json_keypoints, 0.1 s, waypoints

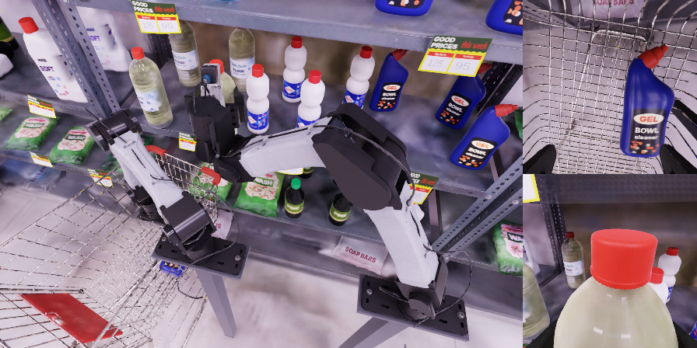R 294 268 229, 97 25 1, 25 -97 1, 79. L 183 494 -298, 9 4 -100, -7 -100 -4, 91. Camera -249 22 672, 60 16 -79, 26 -97 0
{"right": {"points": [177.8, 238.0, 227.7, 281.8, 315.6, 228.1, 306.3, 219.8, 229.4]}, "left": {"points": [172.0, 489.7, -178.4, 179.3, 438.9, -300.3, 186.8, 549.7, -295.3]}}

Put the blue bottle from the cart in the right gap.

{"right": {"points": [177.8, 237.8, 228.0, 286.7, 296.0, 228.6, 301.3, 239.4, 229.2]}, "left": {"points": [155.8, 464.3, -193.4, 153.5, 405.6, -312.2, 163.3, 517.4, -314.5]}}
